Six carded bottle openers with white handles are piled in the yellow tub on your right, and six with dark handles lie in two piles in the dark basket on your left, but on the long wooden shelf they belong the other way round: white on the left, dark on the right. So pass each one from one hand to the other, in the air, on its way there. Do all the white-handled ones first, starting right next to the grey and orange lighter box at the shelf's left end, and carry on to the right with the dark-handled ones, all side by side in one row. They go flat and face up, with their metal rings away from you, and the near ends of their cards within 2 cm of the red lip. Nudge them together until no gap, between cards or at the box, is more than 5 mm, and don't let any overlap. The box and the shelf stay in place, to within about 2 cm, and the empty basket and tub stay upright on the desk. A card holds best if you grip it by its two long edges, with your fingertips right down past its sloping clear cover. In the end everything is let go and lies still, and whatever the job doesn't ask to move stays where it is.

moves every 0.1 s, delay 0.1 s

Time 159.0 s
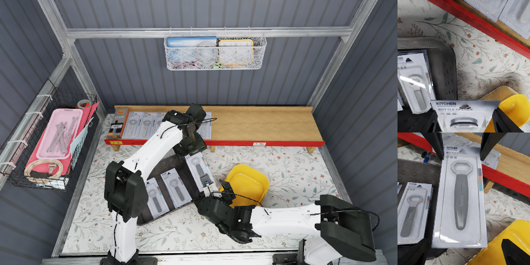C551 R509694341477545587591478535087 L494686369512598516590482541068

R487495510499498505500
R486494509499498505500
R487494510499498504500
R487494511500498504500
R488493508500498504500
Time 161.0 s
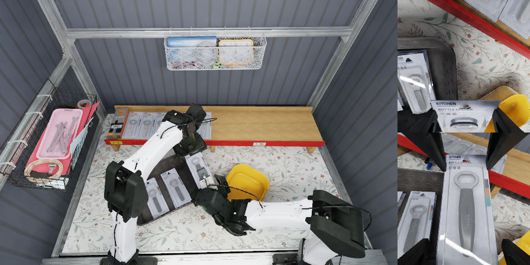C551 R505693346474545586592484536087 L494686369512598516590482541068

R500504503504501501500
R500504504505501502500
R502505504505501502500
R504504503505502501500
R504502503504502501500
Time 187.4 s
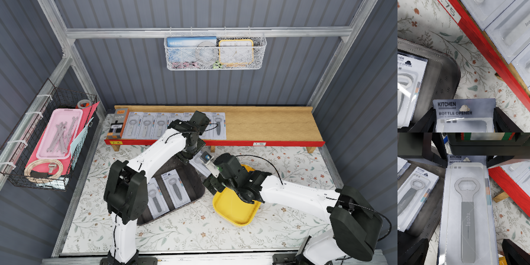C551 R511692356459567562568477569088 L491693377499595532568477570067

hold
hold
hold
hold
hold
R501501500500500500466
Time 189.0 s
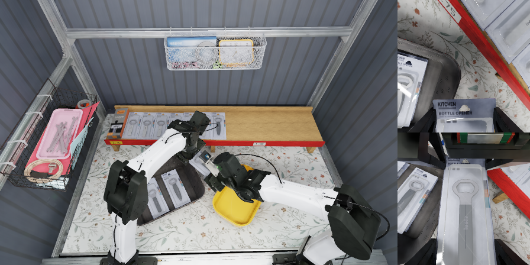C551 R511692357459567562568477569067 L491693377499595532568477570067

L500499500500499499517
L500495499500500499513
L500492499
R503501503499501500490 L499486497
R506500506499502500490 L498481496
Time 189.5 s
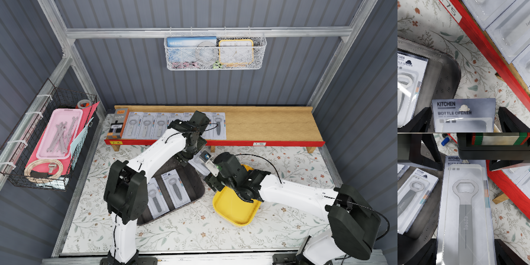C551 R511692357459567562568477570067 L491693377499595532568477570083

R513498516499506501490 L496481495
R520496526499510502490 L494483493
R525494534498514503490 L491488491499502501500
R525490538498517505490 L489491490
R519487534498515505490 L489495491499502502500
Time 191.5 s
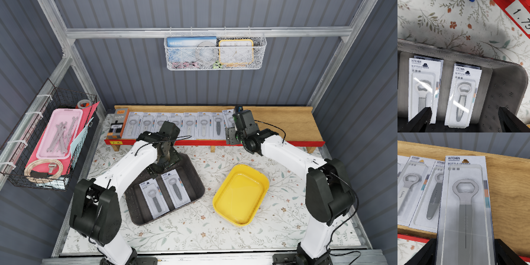C551 R541686400494569573599497511067 L464696361492597523580492560083

R518509521497513501490 L468514483496510505500
R514508513497510500490 L479509490498509504500
R508510507498508500490 L483508492498508503500
R504511504499507500490 L485509492498508503500
R502510503500506499490 L485508492498506503500
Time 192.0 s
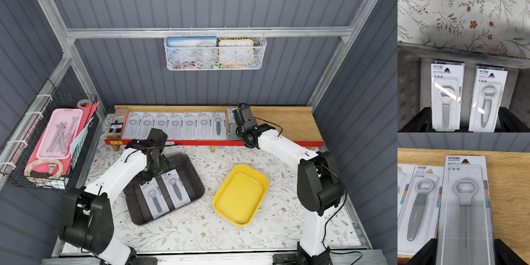C551 R544691406500571571600500500067 L454700355490597520584498554083

R501511503500505499490 L486507492499505502500
R501510503501504499490 L489506494499505502500
R500510502501503499490 L490506494499504502500
R499510501501503499490 L492505495499504501500
R498511500500503498490 L492505495499503501500
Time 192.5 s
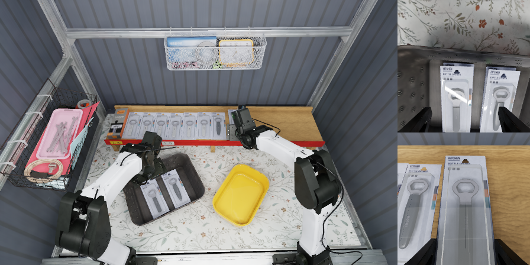C551 R544694407502571571600501497067 L450701353489597520586500551083

R498512499500502498490 L492505495499503501500
R497512499 L493504496499503501500
R499509499 L495504496499503501500
R500506499 L497504497
R500504499 L498503497
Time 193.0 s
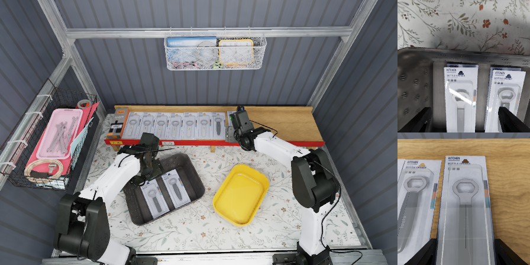C551 R543697407502571571600501497067 L448702353488597520587500549083

R501504499 L498503497
R501503498 L498503497
R500504498 L498503497
R500504498 L498502498
R501504499
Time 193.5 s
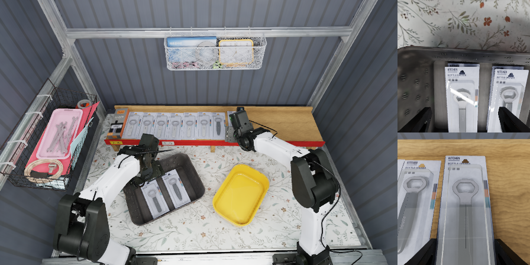C551 R543697407503570571600500496067 L448703352488597519588501548083

R501503499
R502501500
hold
hold
hold
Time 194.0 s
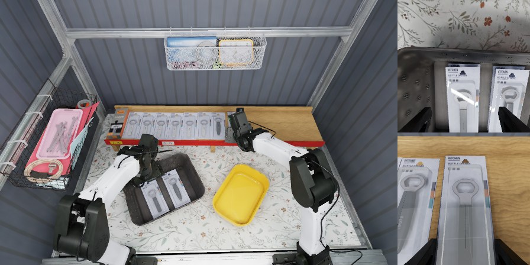C551 R543698407504570571600499495067 L448703352488597519588501548083

R501500499500500500514 L499503501
R501500499499500500509 L498506502
R501497502500500503506 L496515504
R502494504500500506500 L495522506
R503492511500500511500 L496530508
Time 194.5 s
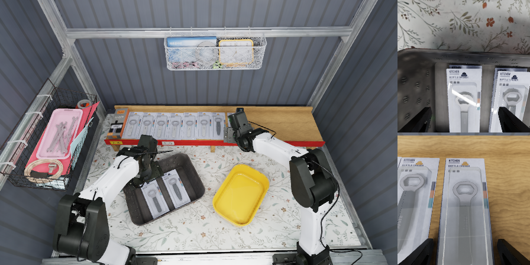C551 R543698407504570571600499495076 L446705352488597520588501548083

R503490517500499515500 L497535509
R505489525501500516500 L499534510
R503489530501499516500 L500529510
R497491523501498513500 L501518510
R494493519501497510500 L501516508
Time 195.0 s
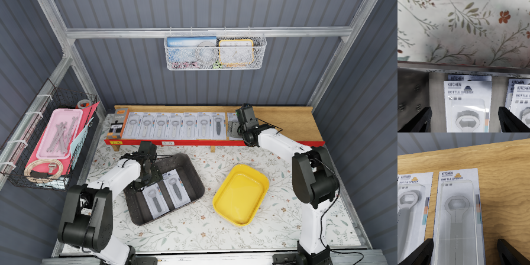C551 R547697413496571571599512493076 L445715353488597519588502548083

R494495516501497507500 L500517507
R491495515501498505500 L499519504
R490496512501499504500 L499519503
R489496507500499503500 L500513502
R488496505 L501509502
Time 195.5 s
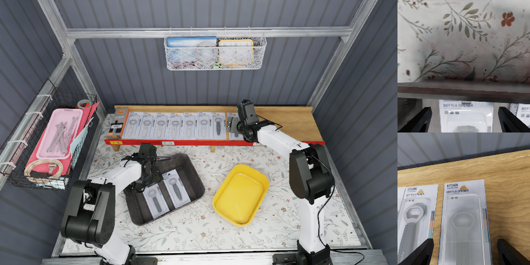C551 R545697418492570571598518494076 L444720355488597520588501548083

R491496503 L501507501
R489497501 L501508500
R487497500 L501508499
R486497501 L501506499
R487497501 L501503499
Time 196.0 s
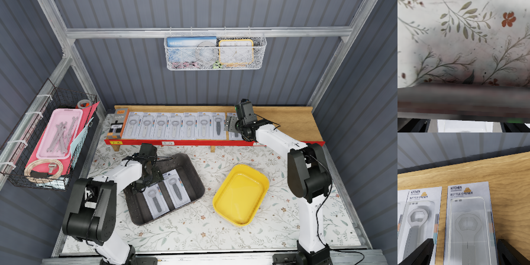C551 R543697419491569572598519493076 L444721356488597520588501548083

R491498500
R493499499
R494499499
R494499499
R494499499
R494499499
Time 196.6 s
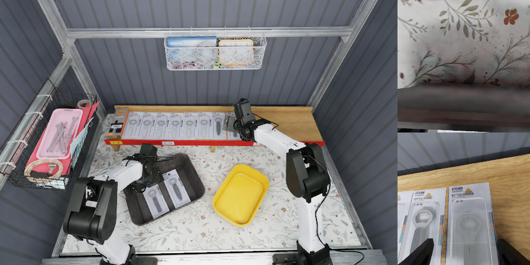C551 R542696419491569572598520493076 L444722356488597519588501548083

R495499499
R496500499
hold
hold
hold
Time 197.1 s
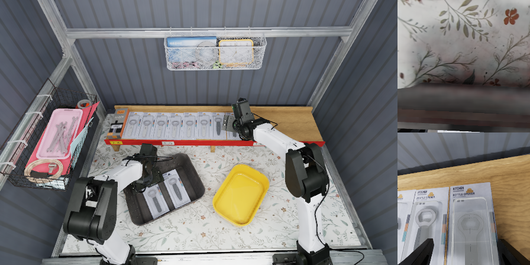C551 R541696419491570571598519494076 L444722356488597519588501548083

R503498500500499501513 L500500500500499500471
R507495500500499500513 L500500500500499500471
R511486500500500500508 L500500500500499500483
R514476501 L499500500500499500487
R513465501502499499500 L499497500500499500487
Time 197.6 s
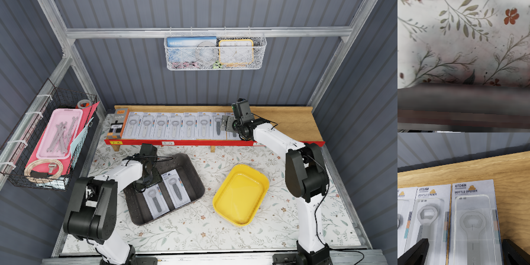C551 R540696418489571570598520495088 L444722356488597519588501548067

R514456502503499499500 L500494500500499500487
R512456495504497498500 L500481501
R510456489505496497500 L500469501
R506459479505493496500 L500455503
R503462472506492496500 L500447502
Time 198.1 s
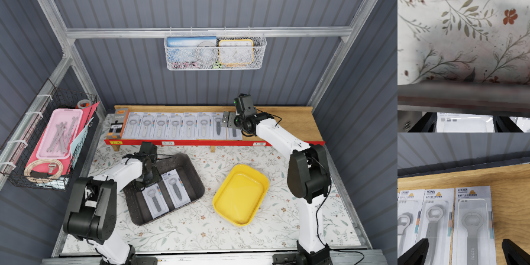C551 R541689418488571569598519498088 L444719356488598518588502548067

R504472475505493496500 L499455499
R498479468505491495500 L499462496
R493482463506488494500 L500469493499498500490
R494484466506489495500 L500473495
R492478467509488495500 L504472499502497499490
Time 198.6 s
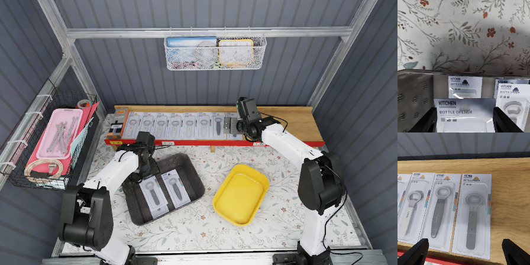C551 R540685405485573567599513508088 L444706357488598518587502549067

R492476468511487495500 L507473500503497498490
R493480467510487495500 L509473501504497498490
R491480465511485494500 L513473504505497497490
R490480465511485494500 L517474506505496497490
R492483468510486495500 L517476506504496497490
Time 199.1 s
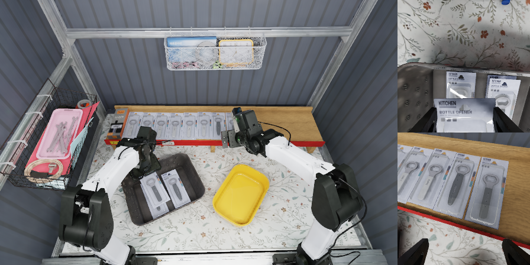C551 R535684391479571567597506525088 L447700358489598519586500551067

R492483467510486495500 L521479508504495496490
R492484466511485494500 L524484509503494496490
R493486468510486495500 L523489508502494496490
R492486466510486495500 L528492510503493496490
R493486466510486494500 L530492512504492495490
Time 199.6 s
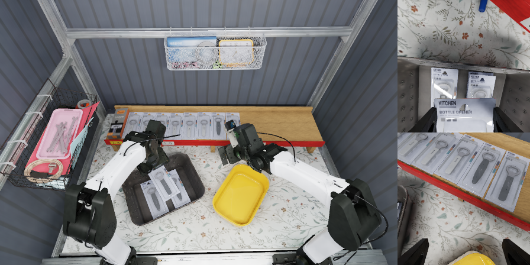C551 R530683376471570565590497544088 L456694362492597523584495554067

R494488467509487495500 L530492513504492495490
R494489467509488495500 L534493516505491494490
R496491467509489494500 L537494519505489494490
R495494465509489494500 L541494520506489493490
R495495467508490494500 L542494522507489493490
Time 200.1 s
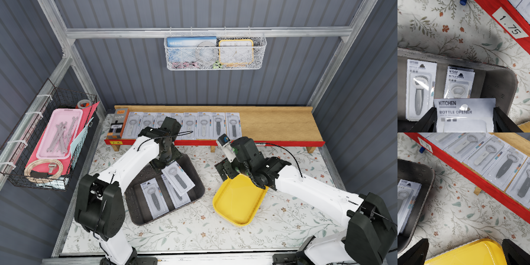C551 R524682361463569562580489559088 L469694366495597524579489560067

R497496472507492495500 L538494520507489494490
R499496479507495496500 L533493520506490494490
R503498485505497497500 L524493516505492496490
R504499490505498497500 L519493514505493497490
R504499493505499498500 L516493512505494498490
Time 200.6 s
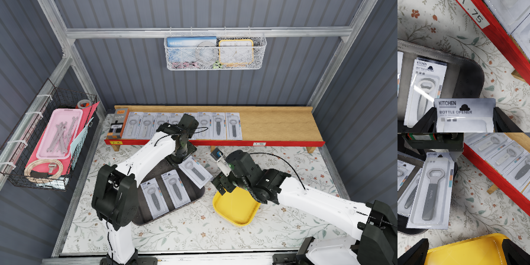C551 R519683351459569560572483568088 L482695372499596528573482566067

R503500493505499498500 L516493511504495498490
R503499494505499499500 L514494510504496499490
R503496496505500500500 L511494509504496499490
R503494499505500500500 L508494507503497500490
R502494501505500501500 L508494507503497500490
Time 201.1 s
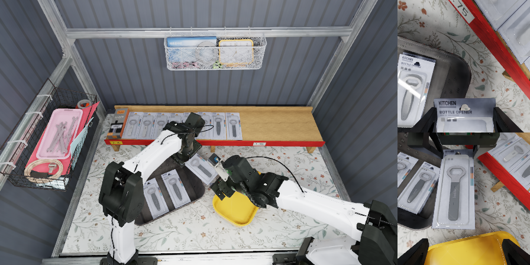C551 R518685348460570559569481570088 L488695374500596529570479569067

R502496503505500501500 L508494507503498500490
R500497505505500501500 L508494506503498500490
R501498504505500500500 L506495505503498500490
R502499504504500500500 L504494504503498500490
R502499503504500500500 L502494503
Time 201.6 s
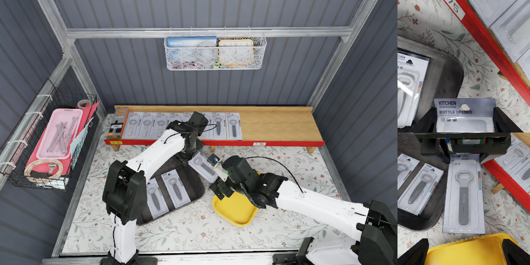C551 R517685348459569560569480570088 L490694376500595530568477570067

R503499503504500500500 L502494504
R503499503504500500500 L502494504
R503499503503500500500 L502494504
R503499503503501500500 L502495503
R502496503 L501497502
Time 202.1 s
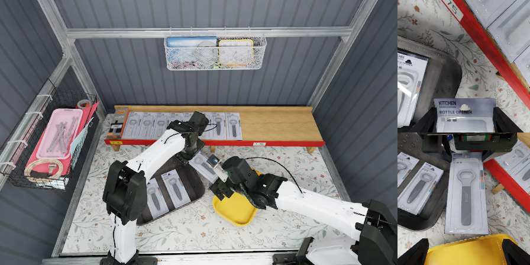C551 R517685348459568560568479570088 L491694376500595532568476570067

R502496502
R502496501
R501497500
R501497500
R501498500
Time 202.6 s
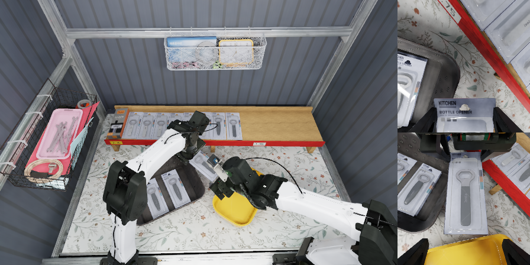C551 R518685349460567562568477569088 L491693377500594533567476570067

hold
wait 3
R498504503
R495508506501499500500
R491513511502499499500
R489518514502499499500
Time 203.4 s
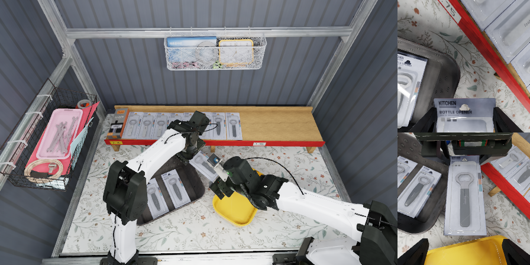C551 R517684349459566563569477569088 L491693377500594533567476570067

R489519516502499498500
R491516515
R492511514
R493509512
R494508510
